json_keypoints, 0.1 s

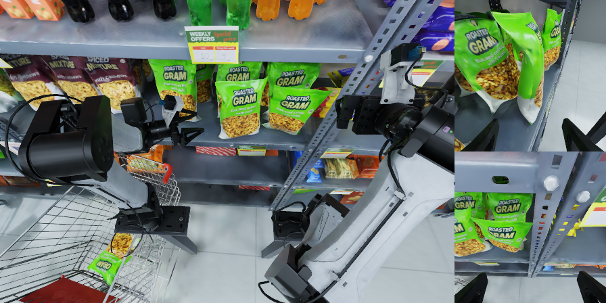R 190 -269 318, 85 0 -52, 2 -100 3, 95. L 281 119 124, 41 -90 -15, -91 -42 2, 71. Camera -139 3 651, 51 2 -86, 5 -100 0
{"right": {"points": [88.0, -269.5, 380.9, 189.1, -211.7, 316.9, 191.6, -326.2, 319.9]}, "left": {"points": [231.4, 227.3, 141.9, 239.1, 100.3, 124.8, 322.0, 138.3, 122.9]}}

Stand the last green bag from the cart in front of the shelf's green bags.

{"right": {"points": [87.9, -269.4, 380.9, 189.1, -211.6, 316.9, 191.6, -326.1, 319.8]}, "left": {"points": [208.8, 253.2, 130.3, 228.8, 126.8, 117.9, 306.4, 174.2, 102.7]}}
